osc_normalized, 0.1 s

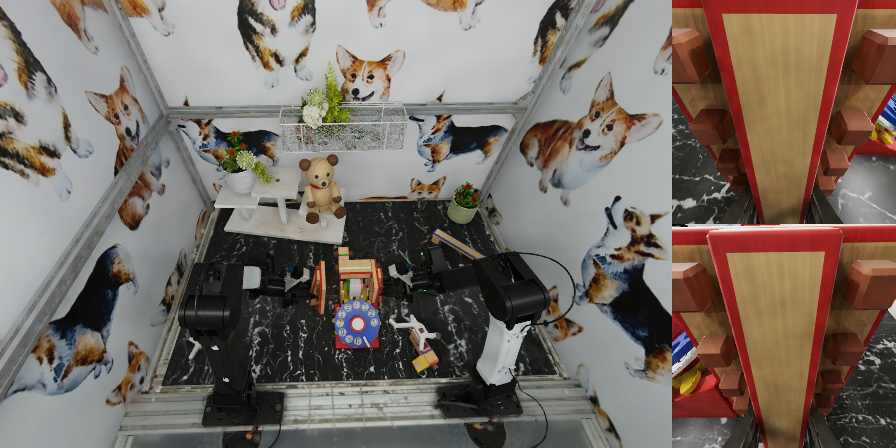R 306 -84 65, 0 96 -27, 100 0 1, 31. L 301 134 67, 3 -94 -34, -100 -4 2, 31. Camera -130 71 884, 65 -2 -76, -3 -100 0

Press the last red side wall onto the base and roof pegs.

[0.000, 0.000, 0.000, 0.000, 0.000, 0.000, 1.00, 0.000, -0.016, -0.007, 0.000, 0.000, 0.000, 1.00]
